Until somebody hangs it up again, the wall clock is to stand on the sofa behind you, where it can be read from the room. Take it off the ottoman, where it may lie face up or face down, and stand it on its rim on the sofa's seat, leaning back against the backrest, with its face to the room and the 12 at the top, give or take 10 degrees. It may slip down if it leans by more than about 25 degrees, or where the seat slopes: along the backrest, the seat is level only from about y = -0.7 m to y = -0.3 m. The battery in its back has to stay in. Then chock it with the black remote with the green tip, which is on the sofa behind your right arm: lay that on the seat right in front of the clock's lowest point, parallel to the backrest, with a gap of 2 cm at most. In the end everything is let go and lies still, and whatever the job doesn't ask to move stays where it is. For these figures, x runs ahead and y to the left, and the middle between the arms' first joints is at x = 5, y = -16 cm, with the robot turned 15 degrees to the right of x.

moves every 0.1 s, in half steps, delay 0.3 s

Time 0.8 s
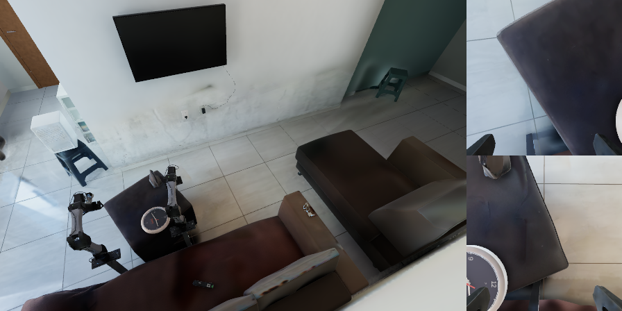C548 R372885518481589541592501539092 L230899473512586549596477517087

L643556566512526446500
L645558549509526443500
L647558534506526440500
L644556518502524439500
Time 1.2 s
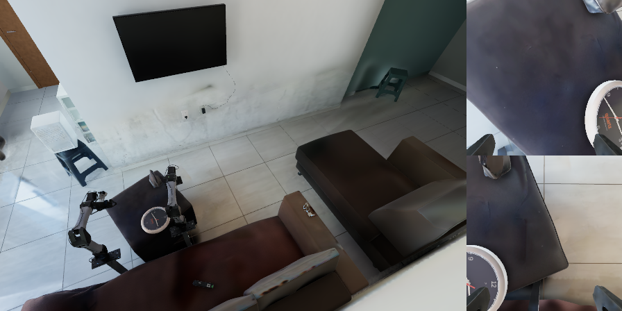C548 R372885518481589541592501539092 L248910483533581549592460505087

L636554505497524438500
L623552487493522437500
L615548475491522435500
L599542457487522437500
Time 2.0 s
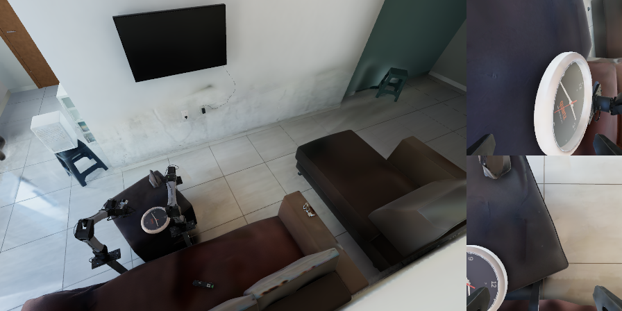C548 R372885518481589541592501539092 L285938477579555527558418499087

L540494444491518457500
L529486456494516465500
L522486464496514472500
L519484477499512477500
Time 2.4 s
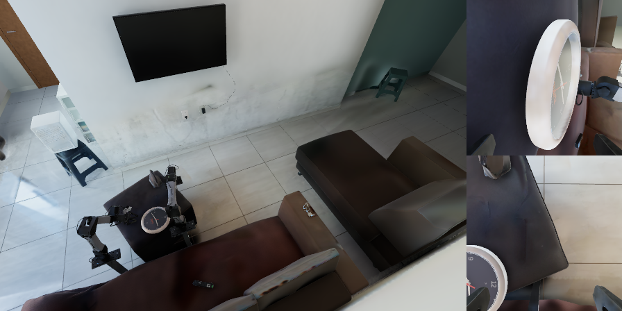C548 R372885518481589541592501539092 L291944468589542519541409506087

L516484482499510483500
L513486485498510487500
L512488484498510487500
L511490485497510489500
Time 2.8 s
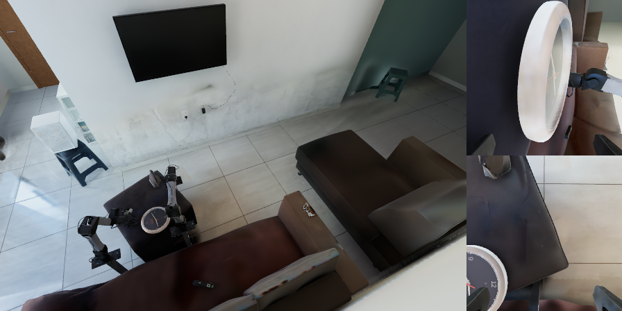C548 R372885518481589541592501539092 L293944465593534517533406506087

L511492485497508489500
L509494487497506492500
L505494491500504494500
L503498494
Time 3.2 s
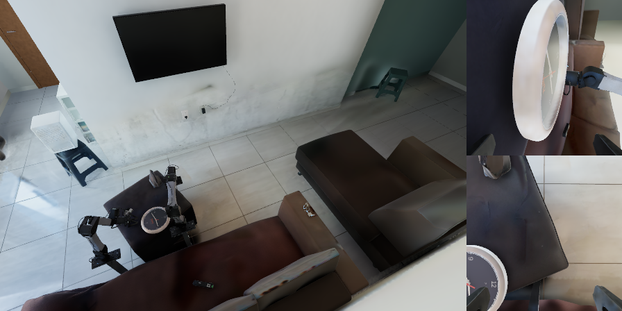C548 R372885518481589541592501539092 L293943464594531515531405506087

hold
hold
hold
hold
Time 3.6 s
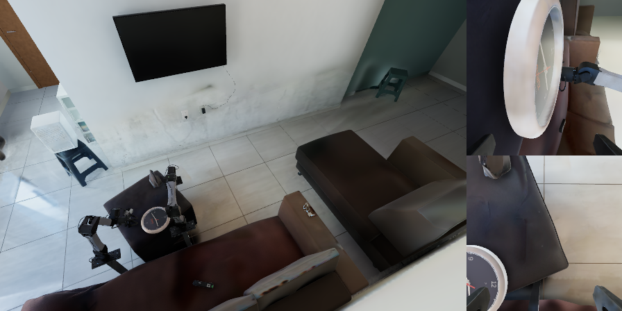C548 R372885518481589541592501539092 L294942463595528513527404505087

hold
L500512508
L501524514499502501500
L501532523
L503528530
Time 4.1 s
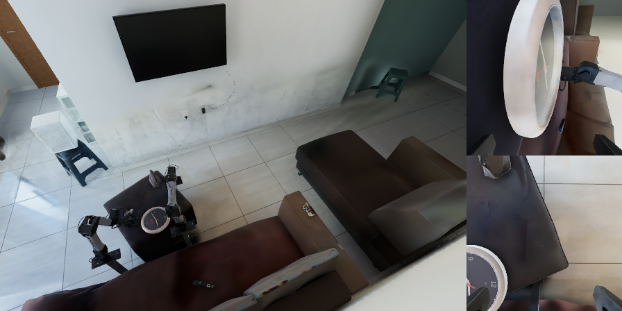C548 R372885518481589541592501539092 L294942463595528513527404505087

L509512532510502501500
L514512523507500504500
L526514519505498507500
L535512518499496507500
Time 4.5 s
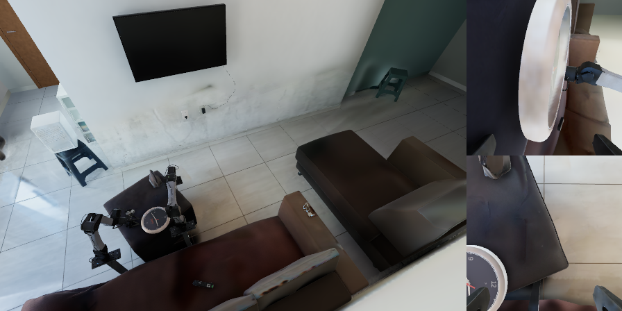C548 R372885518481589541592501539092 L295946464596526510525404507086

L542512519498494509500
L541510521496492507500
L538510524496490507500
L535508524497488506500
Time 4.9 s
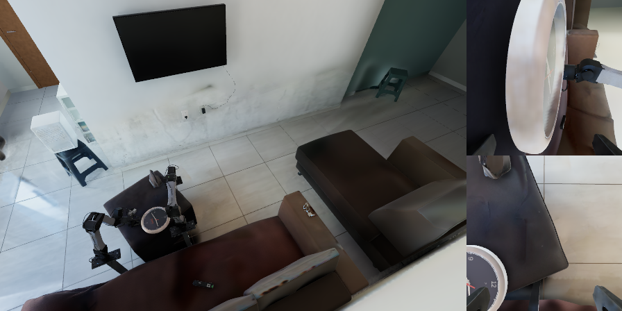C548 R372885518481589541592501539092 L300946465597525508525403503086

L525506523499488507500
L517504523499488507500
L502502521499488507500
L494498522500490506500
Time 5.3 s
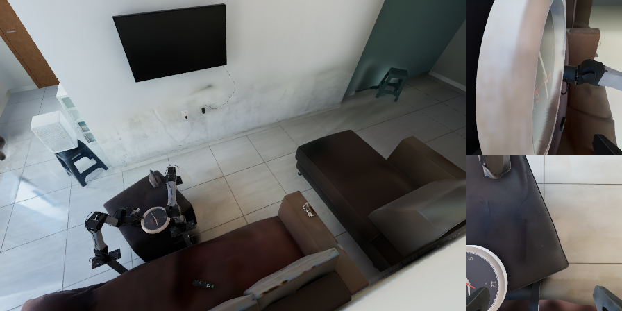C548 R372885518481589541592501539092 L306946465596526507525403504086

L492498520502490504460
L492498520503490506460
L494498519503492506460
L494496519503492506460
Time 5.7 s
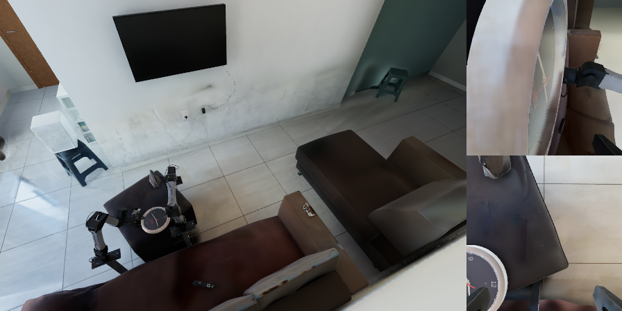C548 R372885518481589541592501539092 L308946466596526507526404505076

L495496517503492506463
L494498516503492506475
L495498517503492506475
L494498516503492506475
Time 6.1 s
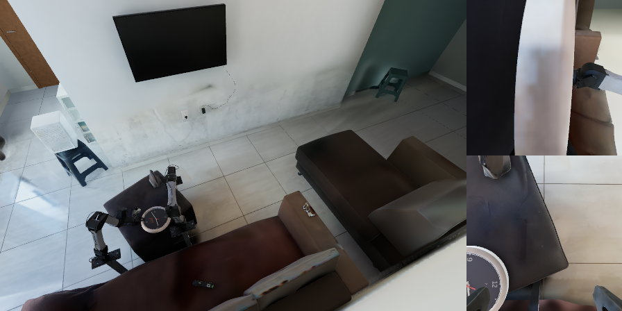C548 R372885518481589541592501539092 L308946466596526508526404506026

L498466514503494500490
L498436514504494493490
L495410506505496488490
L488396495508498483490
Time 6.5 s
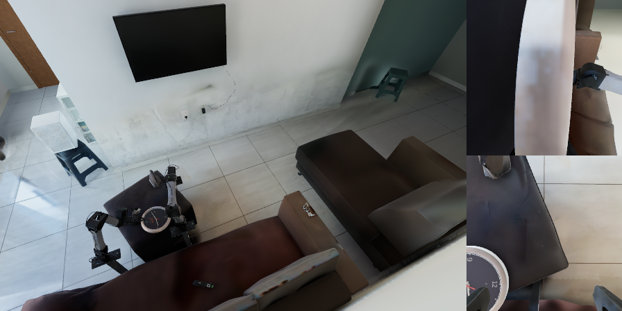C548 R372885518481589541592501539092 L308946466596527508526404506026

L477396471506498478490
L471400449505500477490
L481426456505506480490
L495440473511512483490
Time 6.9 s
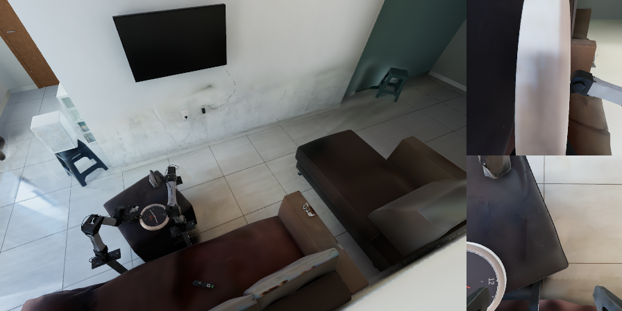C548 R372885518481589541592501539092 L306935468595526516525403508025

L504456484513514485490
L506460484515516487490
L506462484515516487490
L506460484515516487490
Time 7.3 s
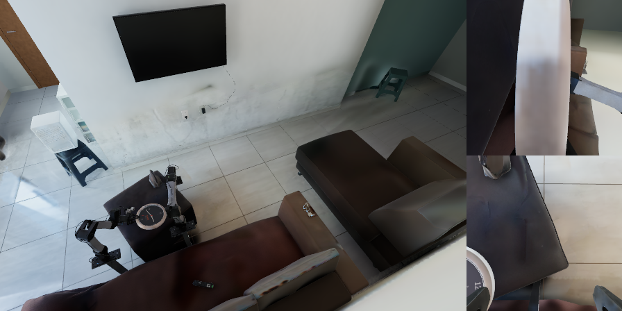C548 R372885518481589541592501539092 L302930464595524520521403512025

L506462484516516488490
L506466487516514488490
L505470491515510492490
L504478493514508494490
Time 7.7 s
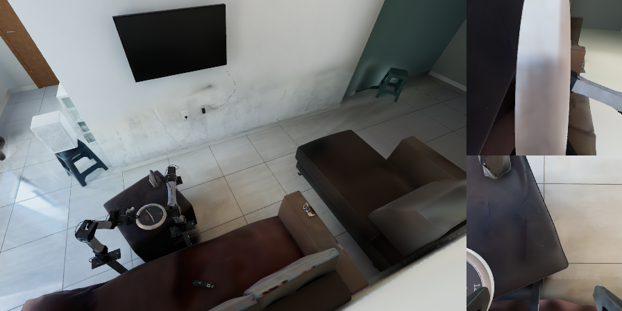C548 R372885518481589541592501539092 L302930464596522518520403513025

L503486497508504497490
L500496500
hold
L500504503
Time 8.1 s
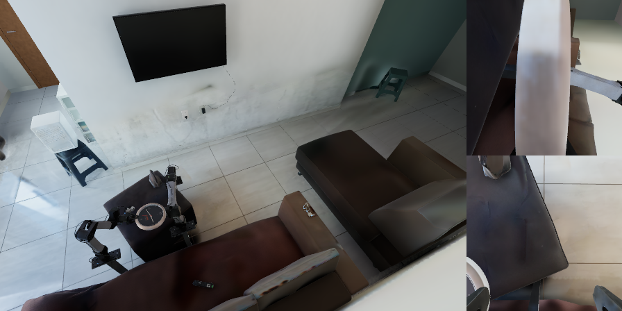C548 R372885518481589541592501539092 L303926462598517514516401506025

L500506503
L499506501
L500506503
L500504503
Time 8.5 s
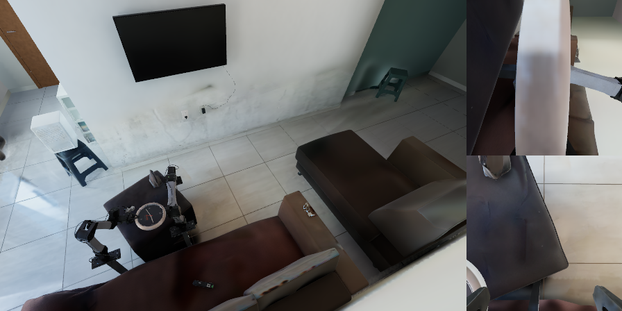C548 R372885518481589541592501539092 L303925462598516513515401504025

L500504503
L500504503
L500504503
L500504503
L500504503
L500504503
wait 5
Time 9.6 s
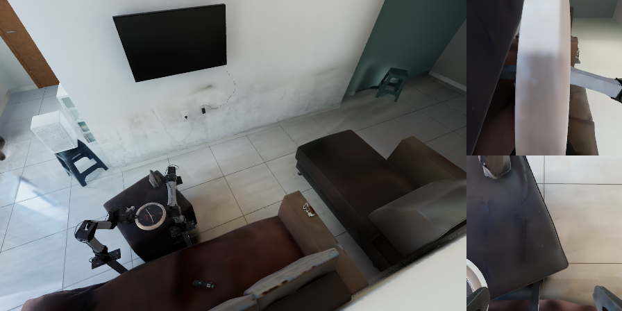C548 R372885518481589541592501539092 L303925462598516514516401504025

R488506516502500507473 L495496520504494501490
R473514532502502515473 L491490543507488501490
R450524560506502529485 L481478580518476501490
R430530582508502542500 L473466616527468500490
R410532599511502556500 L461448646534458498490
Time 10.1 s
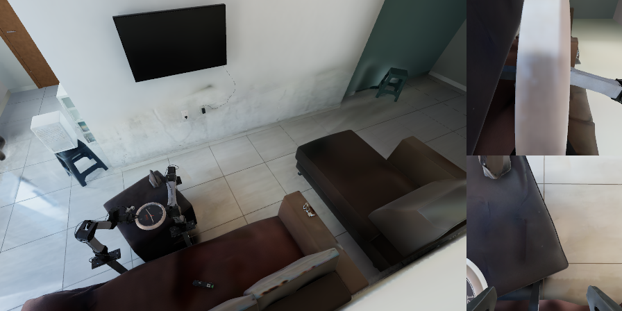C548 R372885519481589541592502539073 L303925463597516515516401504025

R399526608514502562500 L455434659541454497490
R390518608517502567500 L445422658545452495490
R386510607520500570500 L438416654546450494490
R387508600520500573500 L429410646548450492490
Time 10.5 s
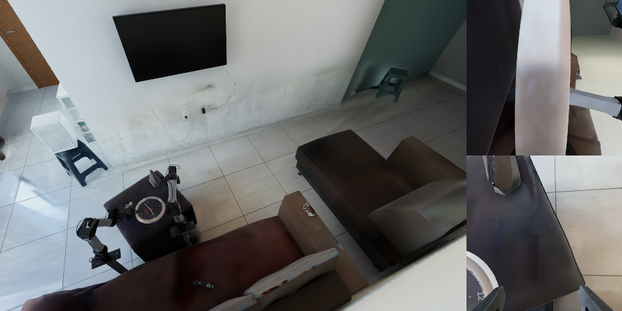C548 R365893528468585542592516537066 L299924477594516530517401500025

R388504596520500573500 L423404641550450489490
R392498588522500571500 L417398633552448488490
R396492581523500570500 L411392624553448486490
R399482563523498570500 L410390607552450485490
